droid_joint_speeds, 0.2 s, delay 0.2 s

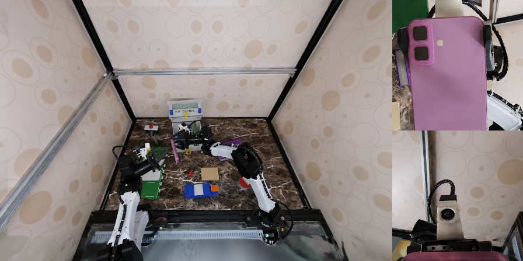R joints 41 133 91 56 -59 97, 339 183 241, -19 97 13, 7 15 -99, 71. L joints 14 43 22 10 65 -69, 246 208 250, 61 -79 -7, -12 -17 98, 94. Camera -130 60 887, 64 -1 -76, -1 -100 0

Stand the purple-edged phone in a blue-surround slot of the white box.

[-0.02, 0.05, -0.05, -0.03, 0.46, -0.57, 0.36, -0.03, 0.56, 0.03, 0.54, -0.35, 0.24, 0.00]
